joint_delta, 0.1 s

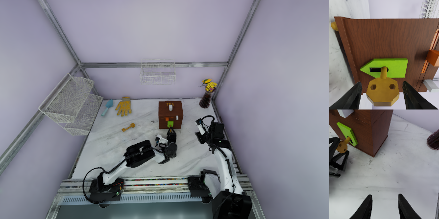R joints -11 54 41 -36 -21 -34, 277 -293 171, 67 23 -70, 45 -88 15, 39. L joints -67 143 74 68 -66 -90, 343 -109 82, 100 -1 -1, 1 -1 100, 63. Camera -109 -49 904, 63 -2 -78, -3 -100 0

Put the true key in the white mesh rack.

R500500500500500500501 L500496499501501503501
